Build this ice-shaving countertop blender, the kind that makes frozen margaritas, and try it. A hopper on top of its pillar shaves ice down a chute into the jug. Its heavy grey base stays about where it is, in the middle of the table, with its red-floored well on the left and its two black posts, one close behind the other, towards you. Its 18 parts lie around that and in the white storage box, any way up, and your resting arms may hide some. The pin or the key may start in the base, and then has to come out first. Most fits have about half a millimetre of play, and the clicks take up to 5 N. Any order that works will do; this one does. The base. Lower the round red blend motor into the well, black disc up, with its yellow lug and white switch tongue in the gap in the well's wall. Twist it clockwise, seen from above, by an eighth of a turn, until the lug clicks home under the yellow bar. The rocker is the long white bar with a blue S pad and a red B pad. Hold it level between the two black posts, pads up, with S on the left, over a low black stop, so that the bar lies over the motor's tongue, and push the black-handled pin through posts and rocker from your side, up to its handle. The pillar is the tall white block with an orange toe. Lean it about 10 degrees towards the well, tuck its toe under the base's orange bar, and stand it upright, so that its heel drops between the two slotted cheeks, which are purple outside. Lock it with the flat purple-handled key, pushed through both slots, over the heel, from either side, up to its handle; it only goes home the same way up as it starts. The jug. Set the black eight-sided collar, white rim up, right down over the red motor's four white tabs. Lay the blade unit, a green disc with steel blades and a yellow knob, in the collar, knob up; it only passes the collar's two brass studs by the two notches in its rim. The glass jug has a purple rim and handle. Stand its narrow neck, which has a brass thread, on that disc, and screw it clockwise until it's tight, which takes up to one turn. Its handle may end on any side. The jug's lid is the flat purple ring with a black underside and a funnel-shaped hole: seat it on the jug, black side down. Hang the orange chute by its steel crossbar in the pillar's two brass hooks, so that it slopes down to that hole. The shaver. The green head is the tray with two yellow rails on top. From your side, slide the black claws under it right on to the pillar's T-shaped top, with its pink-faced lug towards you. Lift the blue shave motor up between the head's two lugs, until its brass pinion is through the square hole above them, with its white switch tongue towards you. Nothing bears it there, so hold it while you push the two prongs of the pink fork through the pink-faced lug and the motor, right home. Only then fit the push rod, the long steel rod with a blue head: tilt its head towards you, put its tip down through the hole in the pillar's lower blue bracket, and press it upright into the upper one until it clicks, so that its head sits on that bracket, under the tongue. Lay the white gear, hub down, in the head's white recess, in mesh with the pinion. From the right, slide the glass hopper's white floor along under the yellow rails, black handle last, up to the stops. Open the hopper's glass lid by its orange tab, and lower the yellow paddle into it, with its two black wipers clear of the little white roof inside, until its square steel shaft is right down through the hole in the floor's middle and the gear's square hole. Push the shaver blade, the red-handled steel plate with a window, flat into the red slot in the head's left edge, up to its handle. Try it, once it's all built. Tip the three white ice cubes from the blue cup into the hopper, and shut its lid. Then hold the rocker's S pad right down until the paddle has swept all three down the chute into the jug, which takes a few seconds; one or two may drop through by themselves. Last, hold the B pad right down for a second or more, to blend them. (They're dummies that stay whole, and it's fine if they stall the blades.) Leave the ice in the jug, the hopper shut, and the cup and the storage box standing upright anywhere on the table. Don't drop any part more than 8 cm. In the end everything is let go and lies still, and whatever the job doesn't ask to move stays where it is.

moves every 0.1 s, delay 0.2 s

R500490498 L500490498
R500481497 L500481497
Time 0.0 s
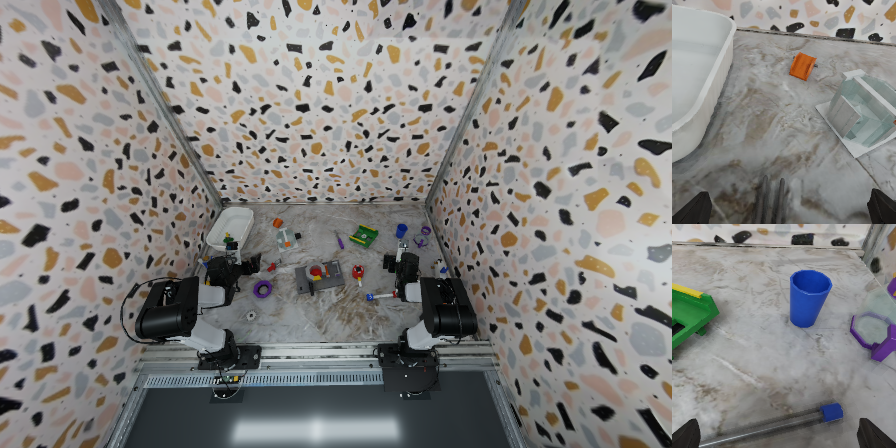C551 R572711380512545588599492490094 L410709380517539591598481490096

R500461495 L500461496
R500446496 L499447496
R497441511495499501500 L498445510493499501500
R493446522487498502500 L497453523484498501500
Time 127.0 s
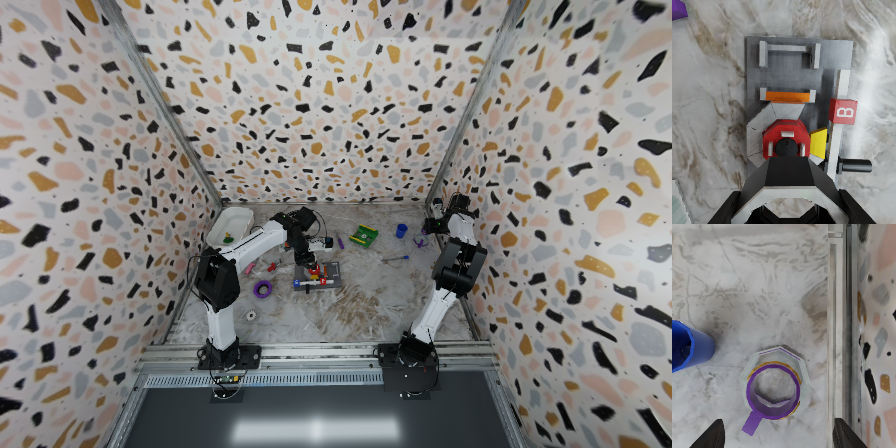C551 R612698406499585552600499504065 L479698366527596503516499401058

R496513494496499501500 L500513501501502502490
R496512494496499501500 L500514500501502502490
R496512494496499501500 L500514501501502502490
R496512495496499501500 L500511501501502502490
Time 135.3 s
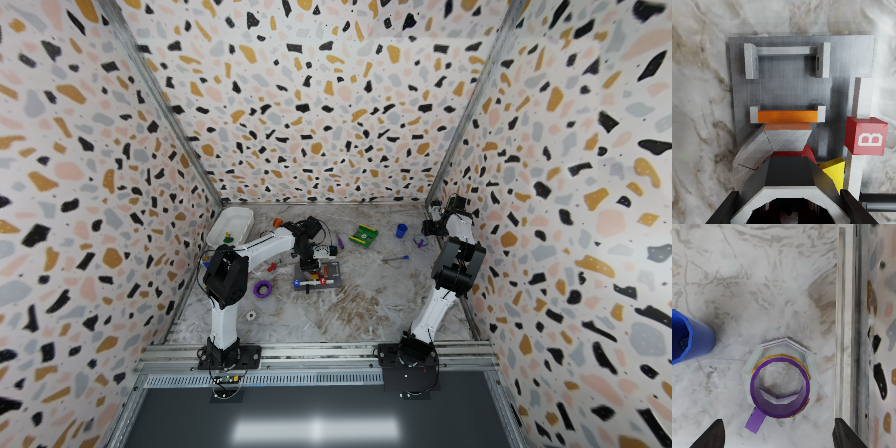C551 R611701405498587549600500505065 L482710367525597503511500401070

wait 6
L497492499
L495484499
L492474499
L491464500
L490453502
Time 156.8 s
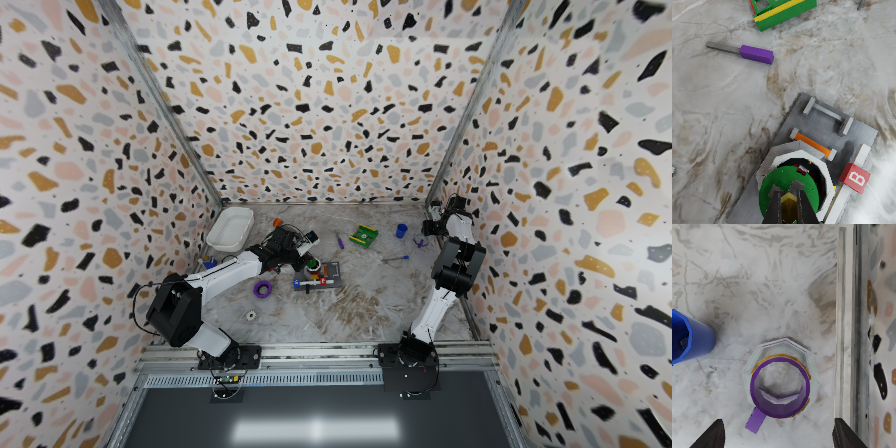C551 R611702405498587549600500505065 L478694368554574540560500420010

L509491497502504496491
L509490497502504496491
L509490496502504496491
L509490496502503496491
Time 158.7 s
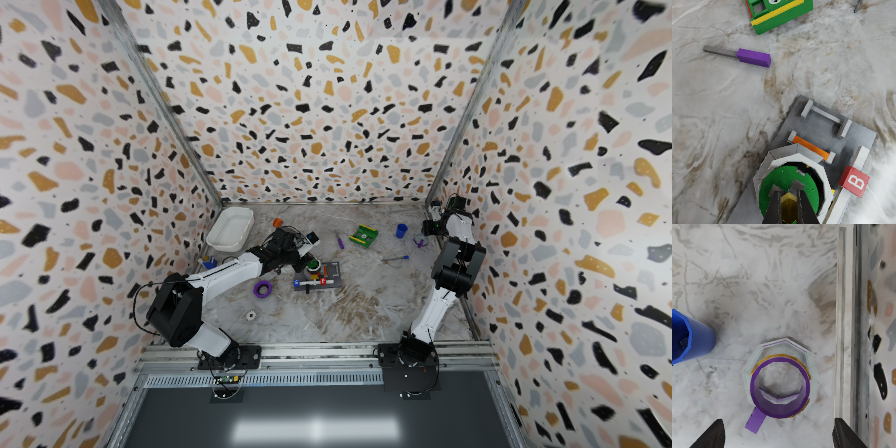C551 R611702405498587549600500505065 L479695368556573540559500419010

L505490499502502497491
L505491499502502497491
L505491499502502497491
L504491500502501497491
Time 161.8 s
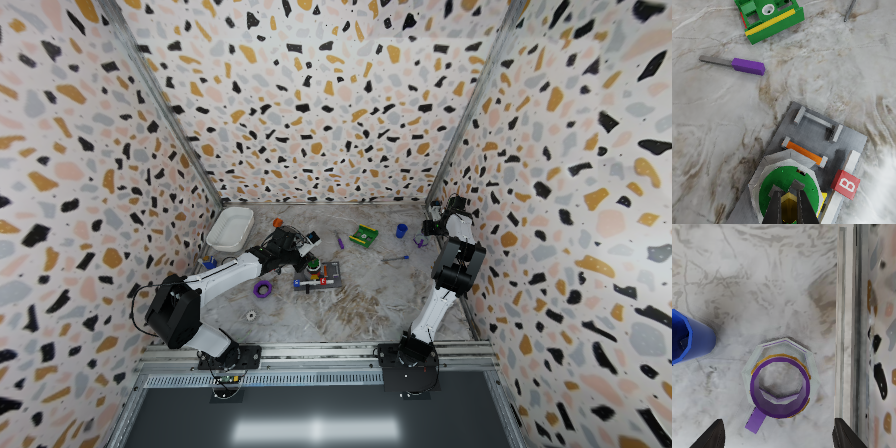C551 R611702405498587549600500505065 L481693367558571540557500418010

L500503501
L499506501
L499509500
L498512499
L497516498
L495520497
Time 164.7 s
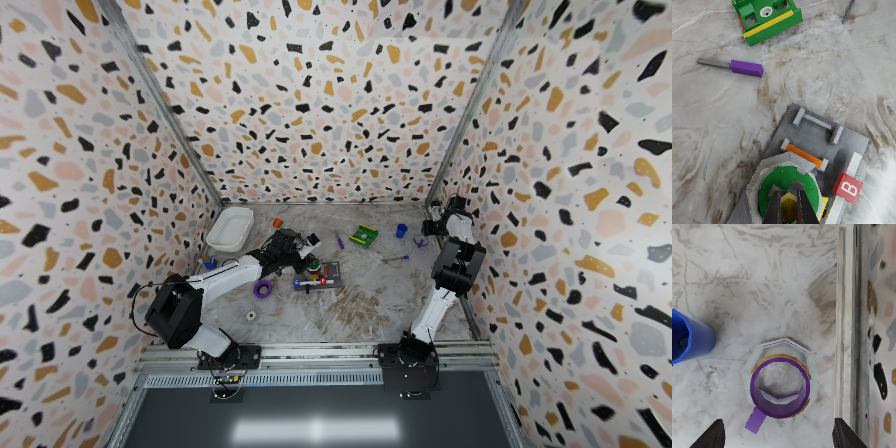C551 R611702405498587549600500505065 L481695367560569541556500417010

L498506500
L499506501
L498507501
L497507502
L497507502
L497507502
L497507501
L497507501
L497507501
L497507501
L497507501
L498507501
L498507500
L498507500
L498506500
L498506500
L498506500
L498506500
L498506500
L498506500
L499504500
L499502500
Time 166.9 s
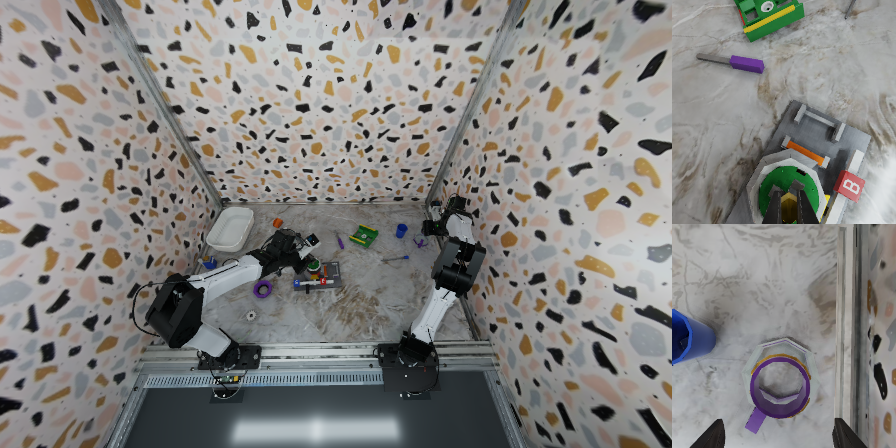C551 R611702405498587549600500505065 L480696367559570540557499418010

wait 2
L500503500
L500506500
L500508500
L501508501
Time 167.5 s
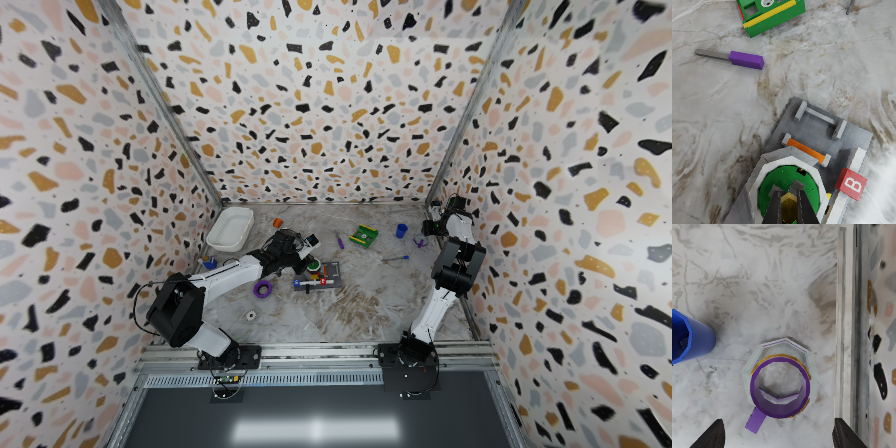C551 R611702405498587549600500505065 L480697367559570540557499418010

L501507501500500501491
L501507501
L500507501
L501507500
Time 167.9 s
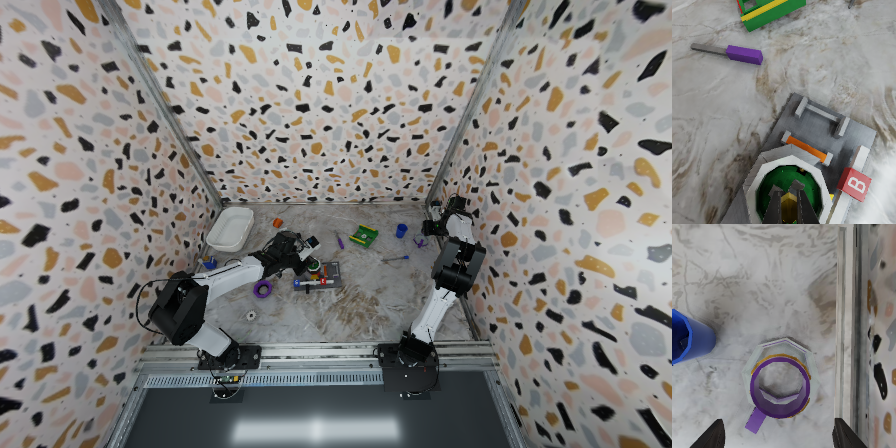C551 R611702405498587549600500505065 L480700367558571539557499418010

L501506500
L500505501
L499507499500500502491
L498508498499500503491
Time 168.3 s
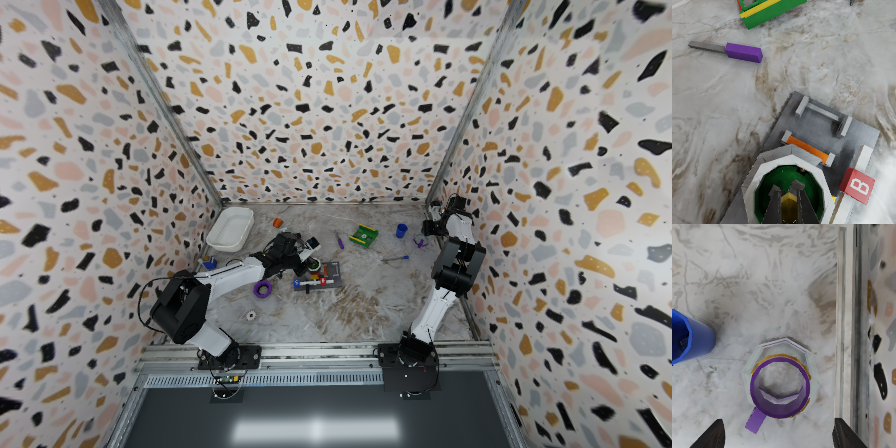C551 R611702405498587549600500505065 L480701367559571540557499418010

L497510497498500503491
L496512495497499504491
L496514495497499504491
L495516494496499505491
L494517493495499505491
L500500500500500500491
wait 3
L500501500500500500526
L500501500500500500526
L500500500500500500520
hold
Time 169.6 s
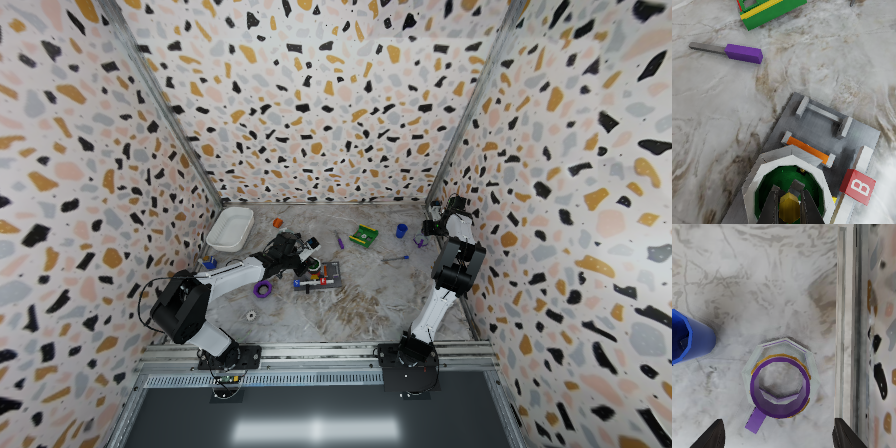C551 R611702405498587549600500505065 L480701367559570540557499418024

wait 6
R500505505502499499500
R499510510504499498500
R499514512505499498500
R498516512504499498500
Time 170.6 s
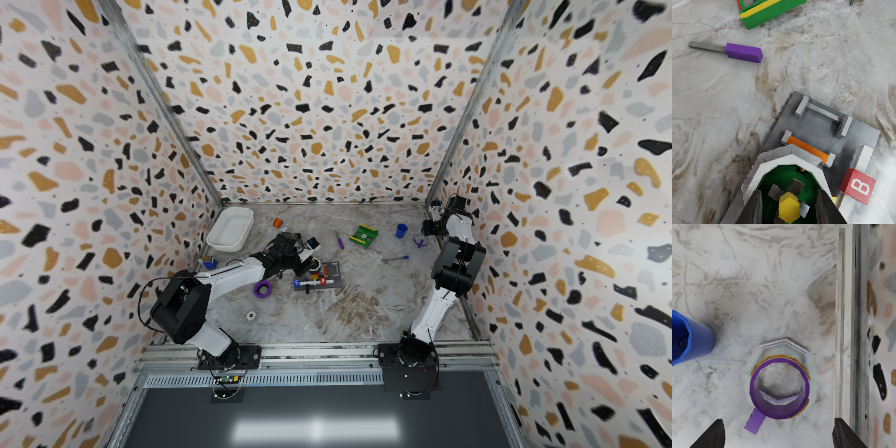C551 R611702405498587549600499505065 L480701367559570540557499418034

R499514512
R500513511
R500513508
R500513507
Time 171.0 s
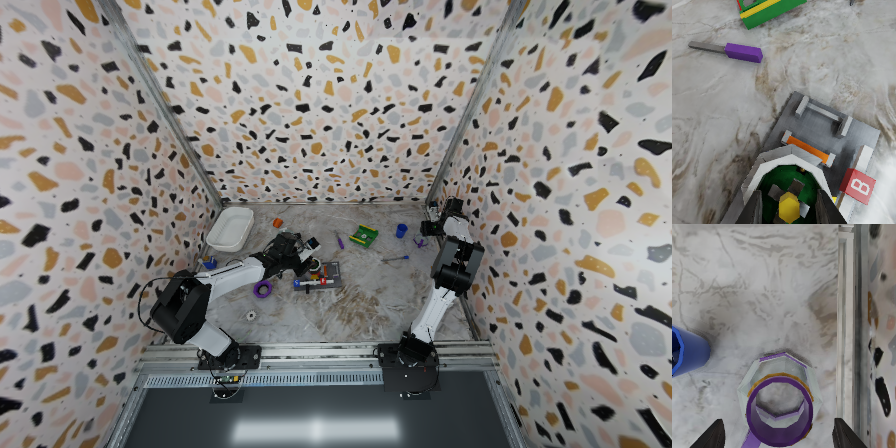C551 R611705408499585553600497506065 L480701367559570540557499418034

R499513507
R500513506
R500510505
R500507504
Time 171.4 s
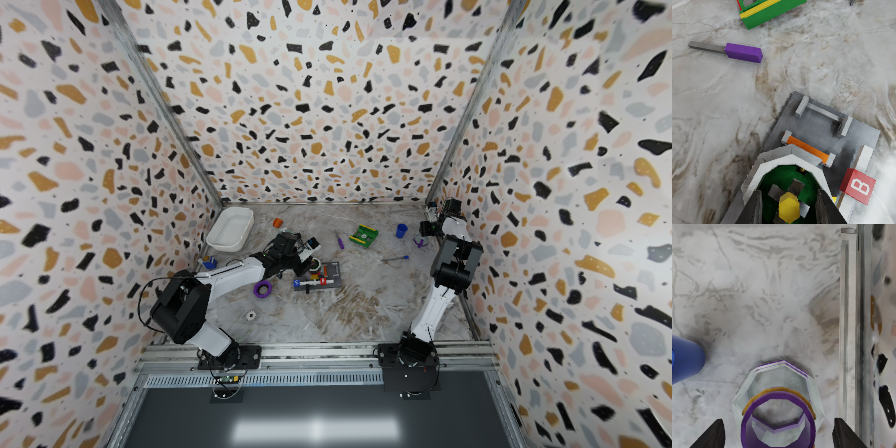C551 R611707410499585553600497506065 L480701367559570540557499418034

R500505503
R500504503
R500505502
R500505502
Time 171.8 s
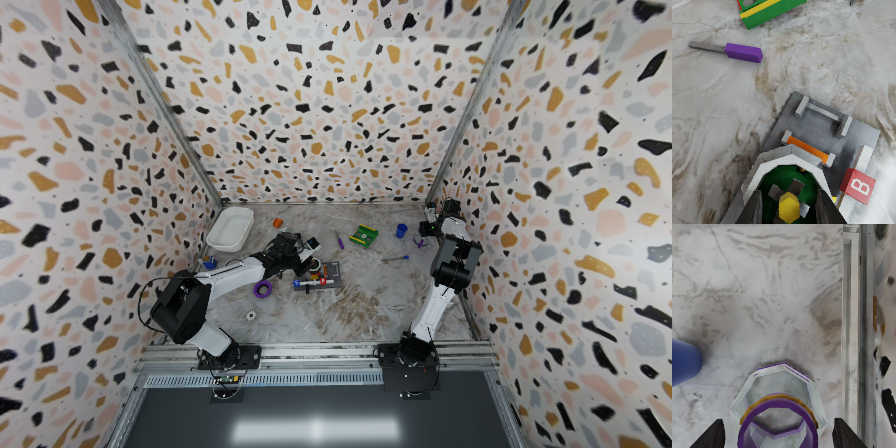C551 R611708410499585553600497507065 L480701367559570540557499418034

R500505502
R500505502
R500505502
R500505502
R500504502
R500503501
hold
R500501501500501500460
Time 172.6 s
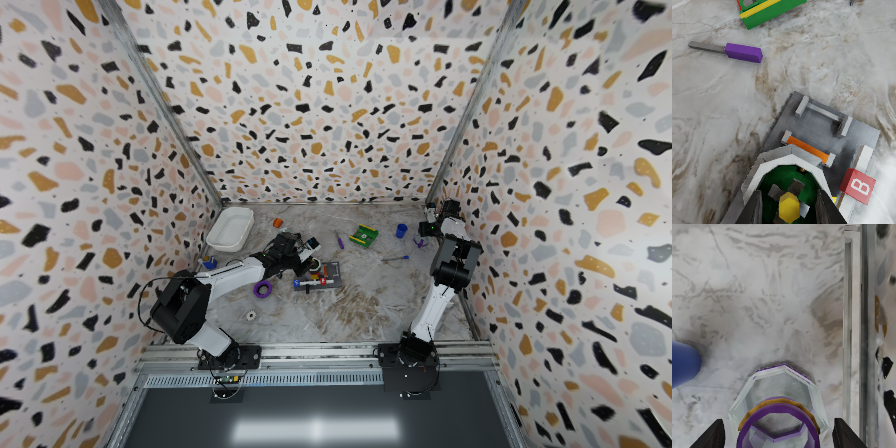C551 R611709411499585553600497506065 L480701367559570540557499418034

R500501501500501500460
R500501500499501500460
R500501500499500500460
R500501500500500500460
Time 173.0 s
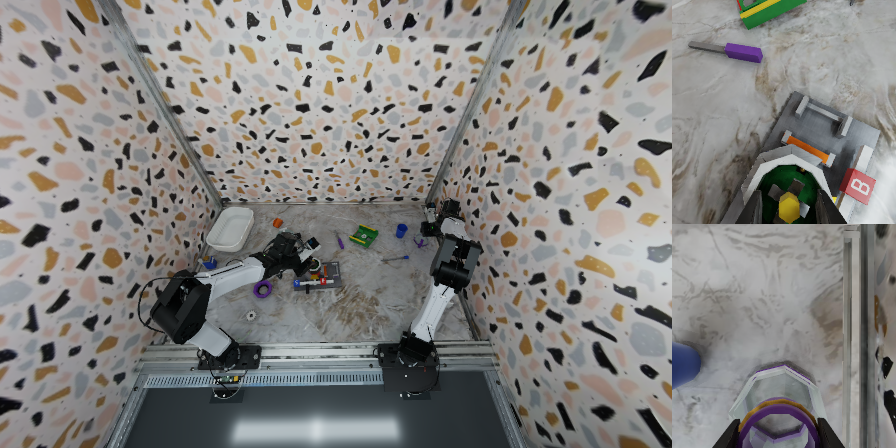C551 R611709411499585553600497506045 L480701367559570540557499418034

R500501500500500500460
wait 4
R500491500
R500482500
R494472497
R488462494
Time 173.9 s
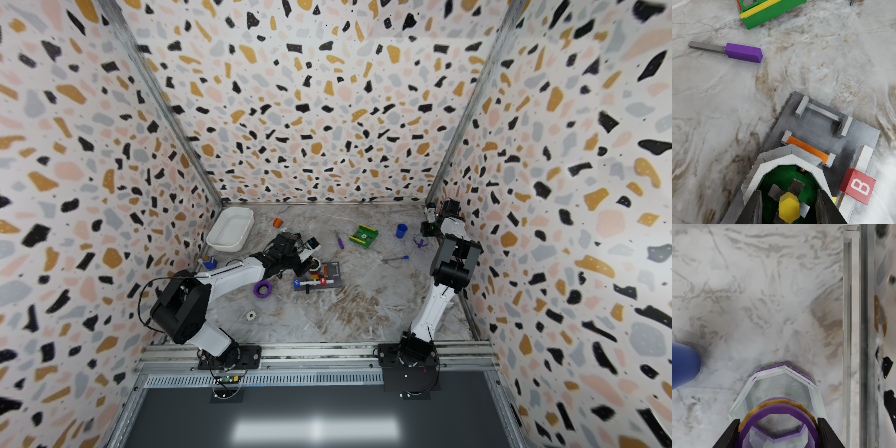C551 R611709411499585553600497506045 L480701367559570540557499418034

R485453487503500500490
R484442480506500500490
R489442481508501499490
R490446475509501500490
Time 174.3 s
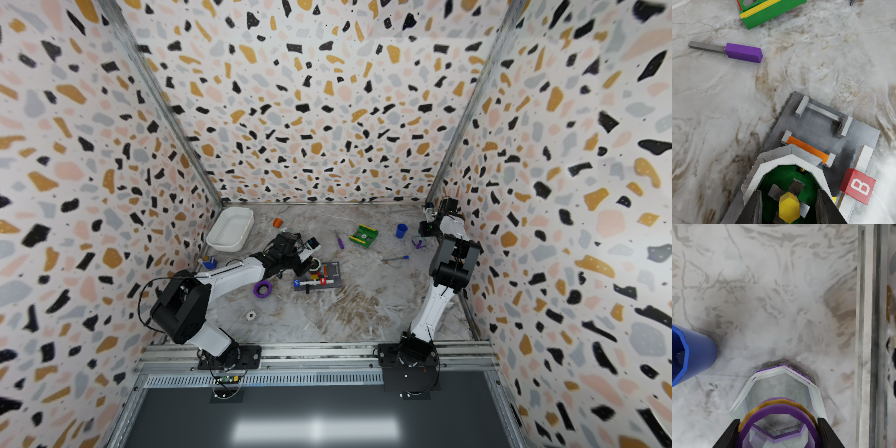C551 R607706408497587549600499506045 L480701367559570540557499418034

R489455471510500501490
R487459466509499502490
R491463478510499502490
R490458482513499501490 L496496497
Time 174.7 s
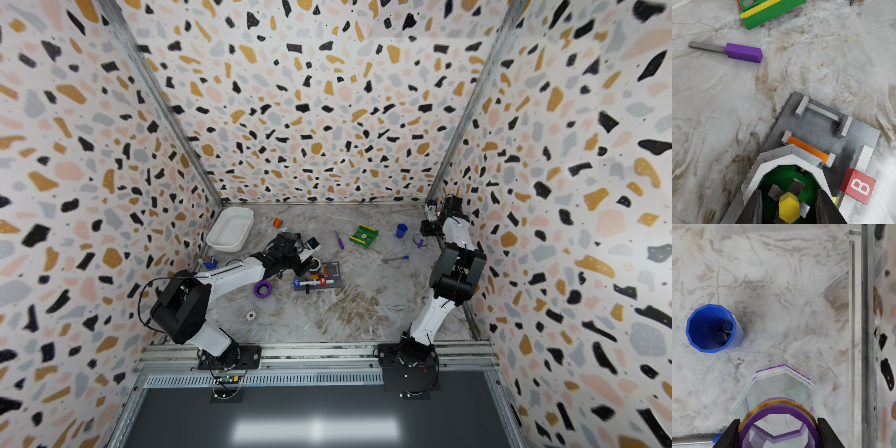C551 R603695400498585553600499506045 L480701367559570540557499418034

R486459479513498502490 L492491495
R480458472514498502490 L489487492
R485459481513498501490 L491486491
R481457487515497501490 L489481488
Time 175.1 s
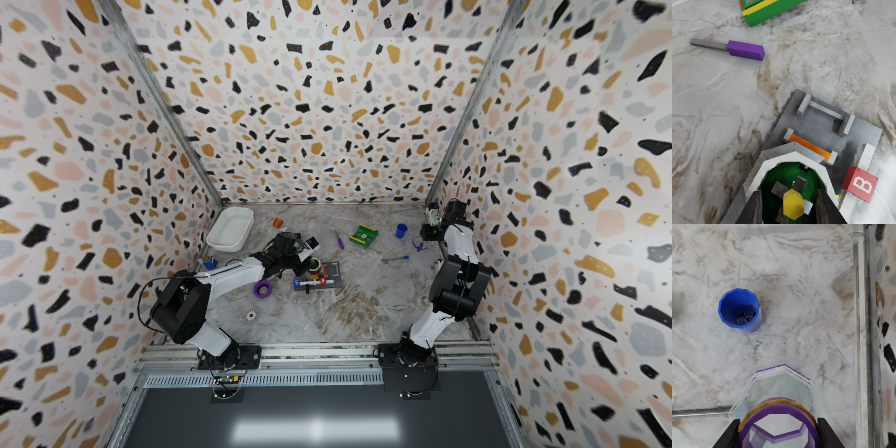C551 R599689391496582557600500506045 L479701367558571540557499418034

R476458490516496501490 L486480485
R469459486517495502490 L482478482
R474462491515496501490 L486483484
R472457497517495501490 L494484489499501496510
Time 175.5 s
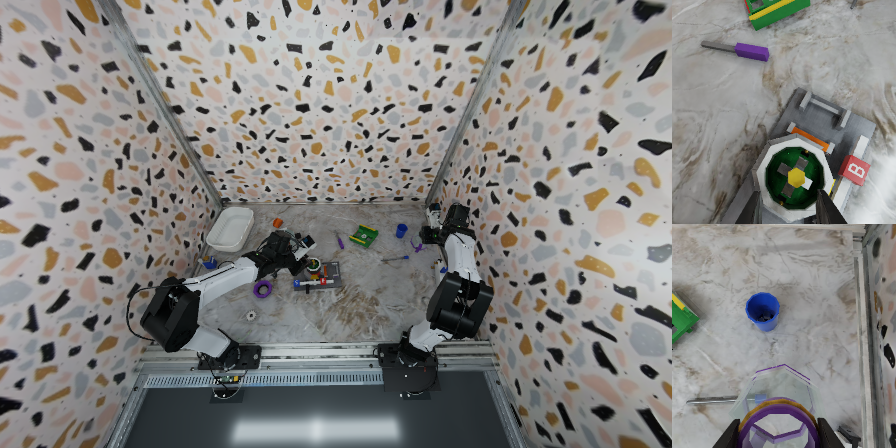C551 R594681385495576564600500508045 L476696366558570541558499419034

R470457501517494501490 L500484494498499492510
R464457498518493502490 L504479497499498488505
R472461499516495502490 L504479498500498488500
R472458498517495502490 L507474500501498486509
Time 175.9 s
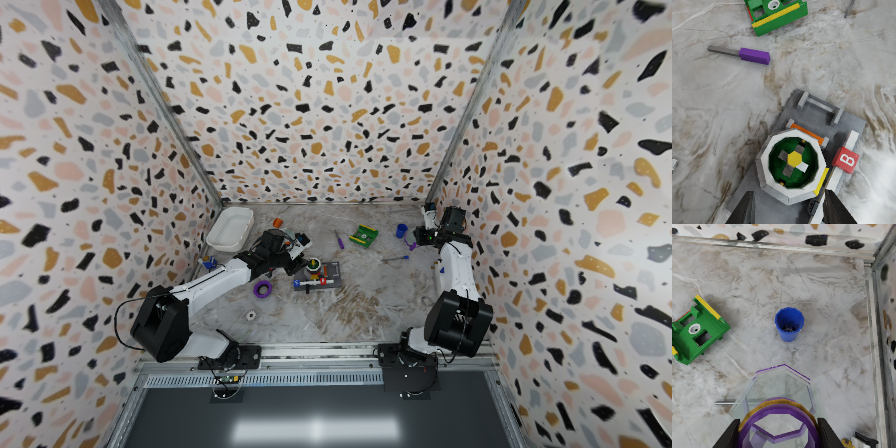C551 R585674383491570571599500512045 L473692364560568541558497419042

R471457497517494503490 L508473501501498484509
R464455495518493503490 L509471502501498482506
R472459496516494503490 L507475501501498485500
R466452492519493504490 L508470501501498482510
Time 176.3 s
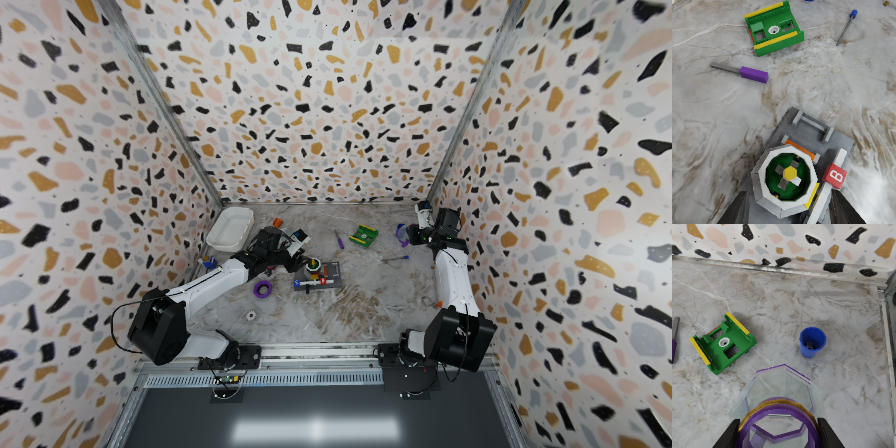C551 R576668381486562577598501517045 L475686365567561542560490420050

R459447487522491505490 L510464500500499479510
R448441478524489507490 L510456500500500475514
R446435473526487509490 L511450499500501472509
R450433469527487511490 L510447495500503471513
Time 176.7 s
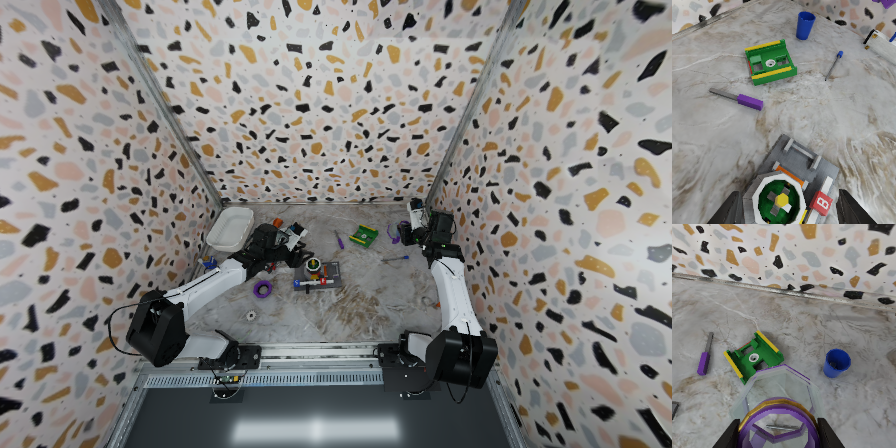C551 R564660378478552582597502525045 L478679368575550544559480422060

R453437466526487512490 L510446492500504471510
R460444466523488512490 L509450489500506474514
R467449467520489511490 L508454488500506477510
R472452469519490511490 L507459487500507479505
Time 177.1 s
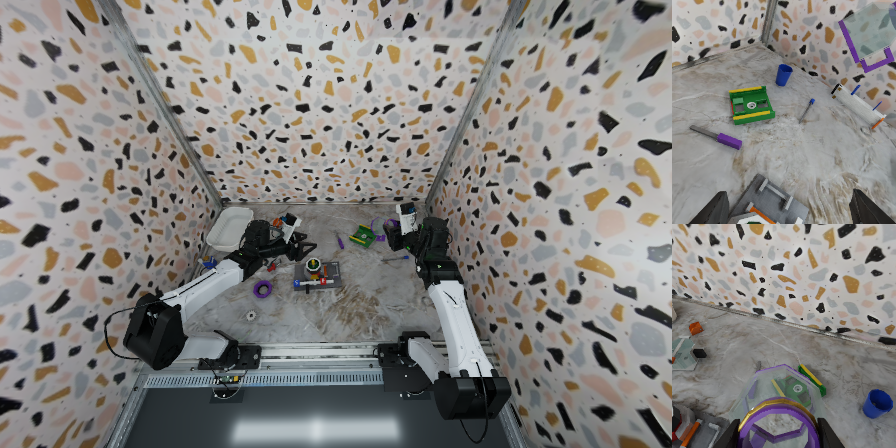C551 R547646369462533586592504539045 L481666369585530543552465422076

R482461477515493509490 L504469488500505485500
R483462474515492509490 L505471486501506486500
R483461470516491509490 L506470484501507485500
R479459463517489510490 L507467482501508484500
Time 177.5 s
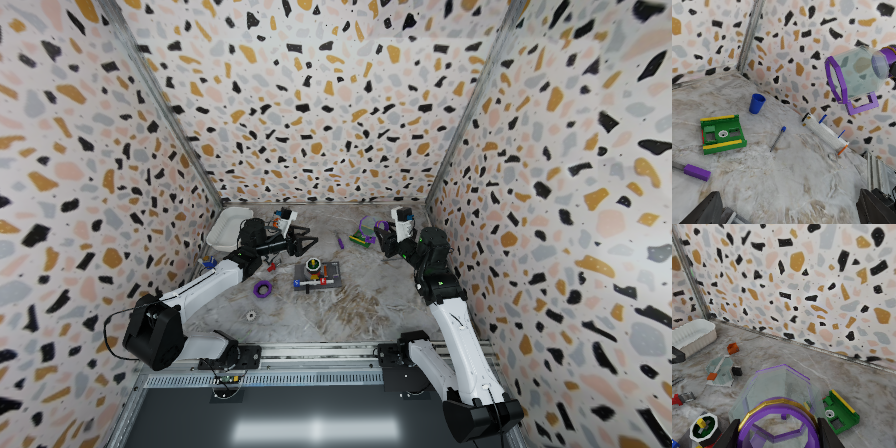C551 R539638361451519585587507548045 L483656368591514539541455421083

R485462470516492509490 L505475484501507487500
R488462469516492510490 L507475482500508487500
R489462466516491511490 L510476480500510487500
R486463461515489511490 L512475478499511486500
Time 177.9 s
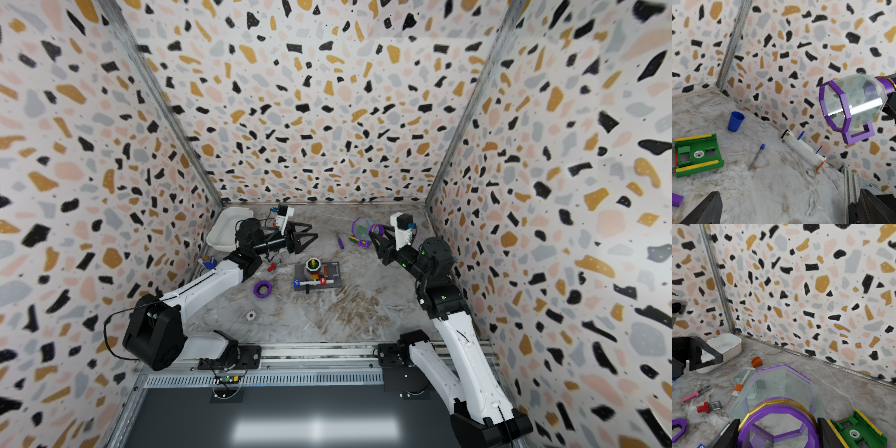C551 R533632352442508581582508557045 L485648366594502534531451419083

R487460455516487513490 L515476474499513486500
R489459453517487514490 L516478472498514486500
R493463457516488513490 L515481473498514487500
R494463455516487515490 L515481469498515486500
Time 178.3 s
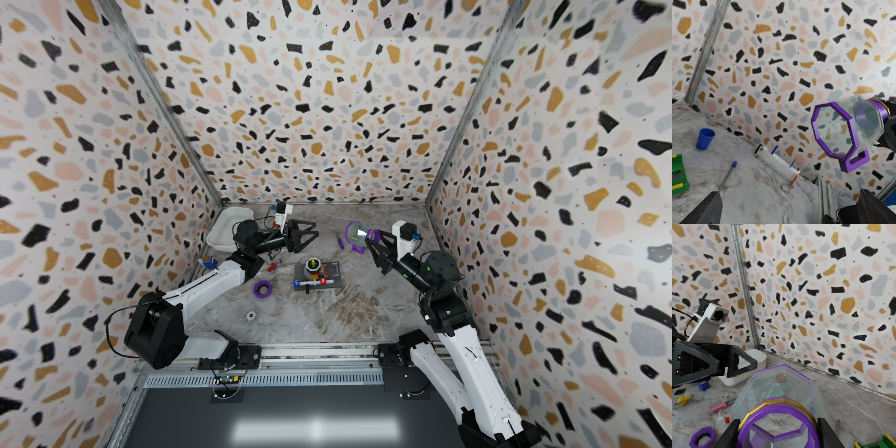C551 R528626342433496575574510567045 L488640361596490525516448416083

R495461453516485517490 L515480465497517485500
R498466462514488514490 L511485470498514488500
R499465465515487515490 L509484467498516488500
R499466466516486516490 L508484462498518488500
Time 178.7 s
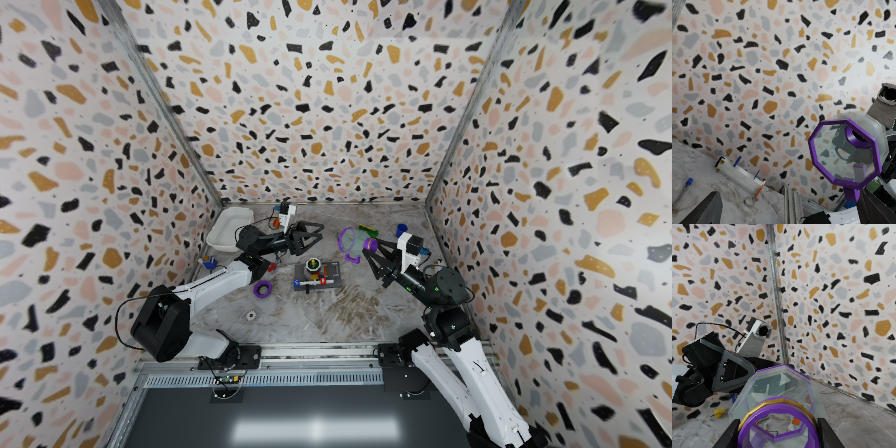C551 R524621331425481563562512577045 L493634353597477511497445416083

R497477482517484515490 L510484457497520488500
R497483495517484513490 L510486457497519490500
R500485502516487510490 L506489466498515492500
R501487498515488506490 L509491477498509495500
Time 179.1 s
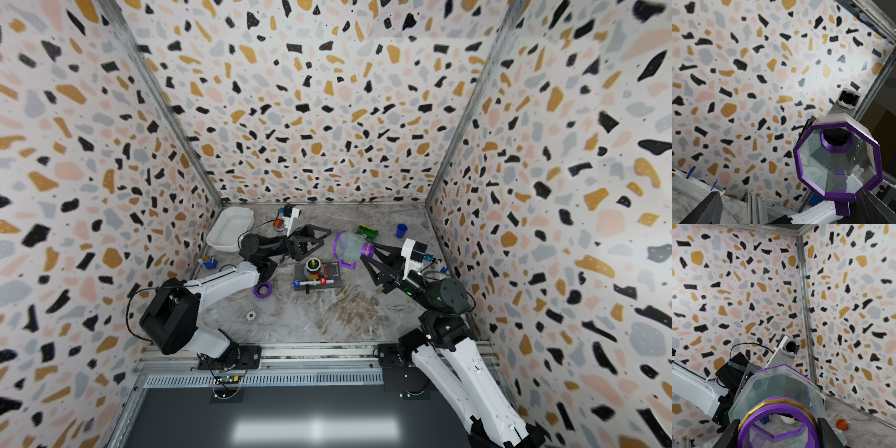C551 R521619328420468551550512586045 L497629344594467495476446419083

R503485488516489504490 L513492486498505497500
R505485482517491503490 L516492491498502499500
R505487483515494502490 L514492496
R503489485511496502490 L512495500497498499500
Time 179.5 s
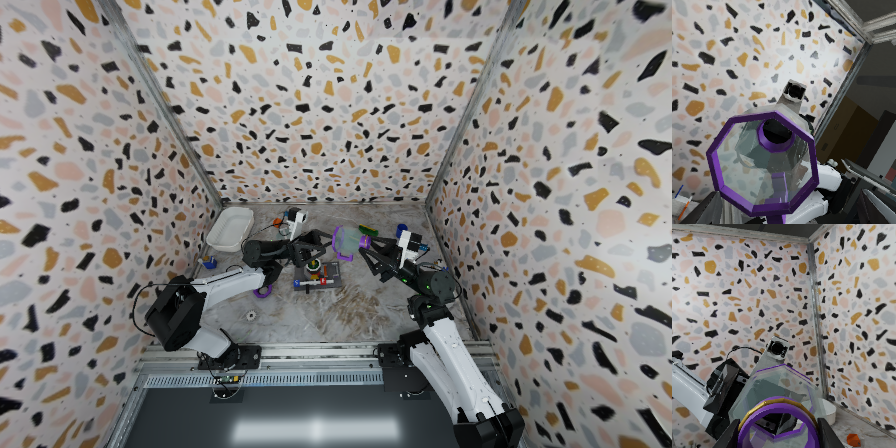C551 R521622334417463542541511590045 L500626337591462484465448422083

R503489487509498502490 L512497502497498500500
R503489489507499502490 L513498501497498500500
R503491491506500502490 L514500501497499501500
R503491492505500502490 L514503502496498501500
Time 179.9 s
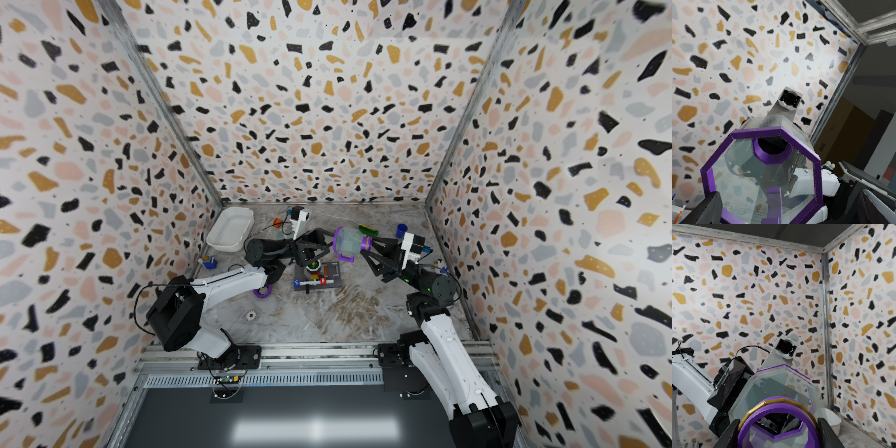C551 R521621333416460536537505593045 L502623335590461483464449422083

R503492492504501502490 L513505503495499502500
R504491492505501502490 L511506503495499502500
R504491493505501501490 L510507503495499503500
R503491492505501501490 L509508503495499503500
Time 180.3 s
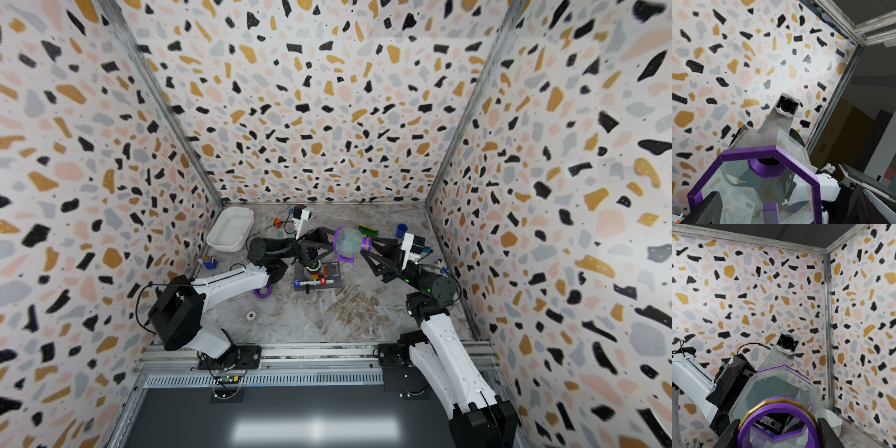C551 R521621333416460536537505593045 L504621335590460483463450421083

R503491492505500502490 L508508502495499503500
R503491492505500502490 L507508502495499502500
R503490491505500502490 L507508502495499502500
R503490491504500502490 L507508502496499502500
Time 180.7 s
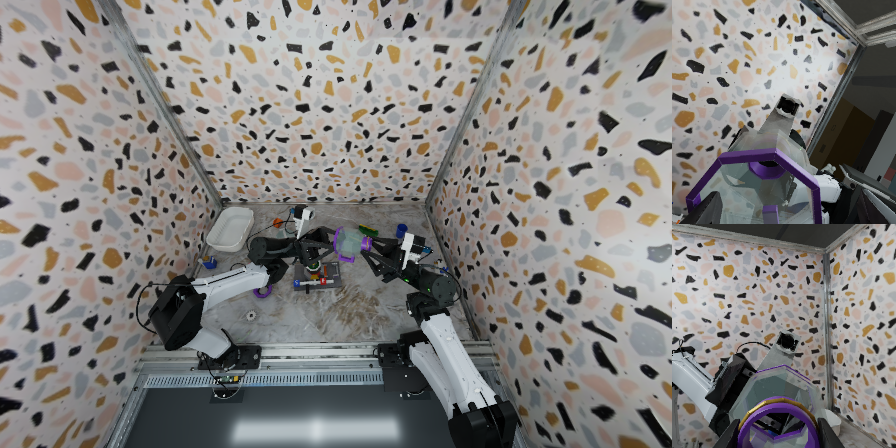C551 R522621333416460536537504593045 L505621335590460484463450421083

R503490491504500501490 L507508502496499503500
R503491491505500501490 L507508502496499503500
R503491491505500501490 L507508501495500503500
R502490491505500502490 L507508501495500502500
R502490491505500502490 L507507501495500502500
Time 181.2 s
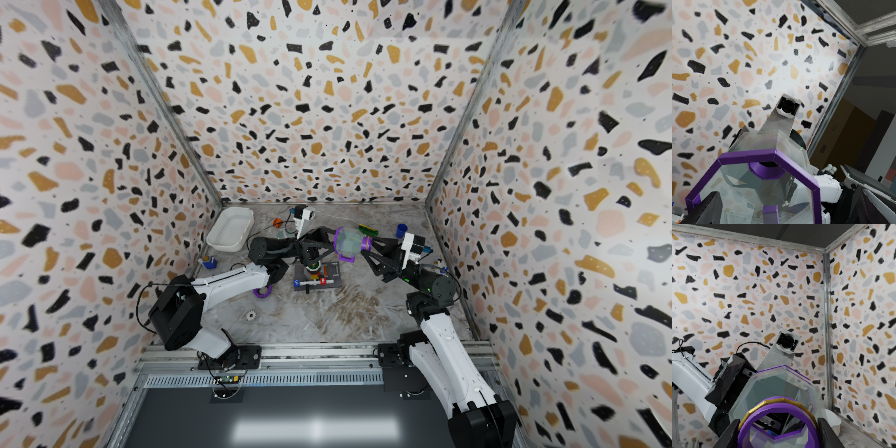C551 R522621333416460536537504593045 L505621335590460484464450421083

R502490491505500502490 L507507501496500502500
R502490491505501502490 L507507501496500502500
R502490491505501502490 L507507501495500502500
R502490491505501502490 L507507501495500502500
R503490491504501502490 L507507501496500502500
R503490491504500502490 L507507501496500502500
R502491492504500502490 L507507502495500502500
R502491492504500502490 L506508502495499502500
R502491492504500502490 L506508503495499503500
